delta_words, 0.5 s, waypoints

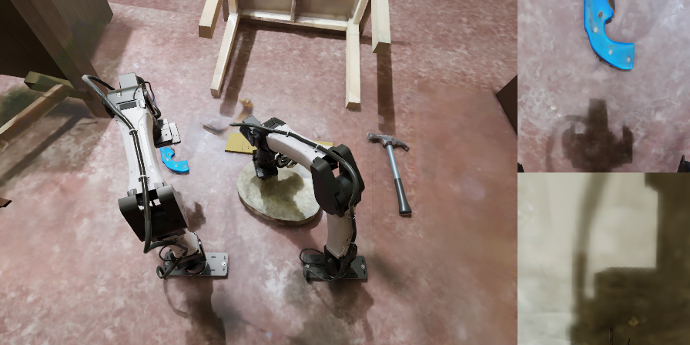R 37 840 455, -1 100 1, 22 1 -98, 21. L -278 672 453, -9 97 21, 94 1 33, 91. Camera 915, 2 88 48, 100 -2 0

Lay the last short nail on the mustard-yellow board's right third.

R right 3 down 13 near 5 tipnear 2 ccw 1 tipright 1 close 1 L down 1 tipaway 0 open 1
